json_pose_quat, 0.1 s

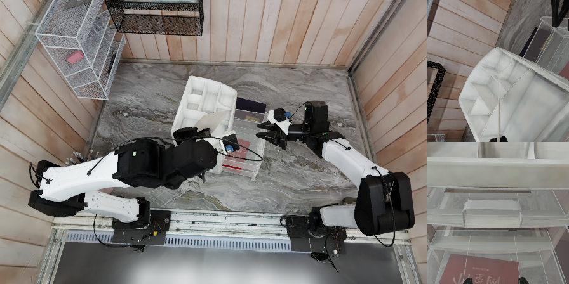R 280 -96 181, 19 93 -30, 98 -19 3, 31. L 166 77 355, 83 -34 -45, -55 -35 -76, 2. Camera -166 42 934, 47 2 -88, 4 -100 0
{"right": {"position": [0.280, -0.096, 0.181], "rotation": [0.366, -0.617, -0.520, -0.463], "gripper": 0.031}, "left": {"position": [0.166, 0.077, 0.355], "rotation": [0.162, -0.651, 0.548, -0.501], "gripper": 0.002}}

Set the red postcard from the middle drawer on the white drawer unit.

{"right": {"position": [0.280, -0.098, 0.174], "rotation": [0.372, -0.634, -0.512, -0.444]}, "left": {"position": [0.166, 0.107, 0.318], "rotation": [0.306, -0.563, 0.671, -0.372], "gripper": 0.000}}
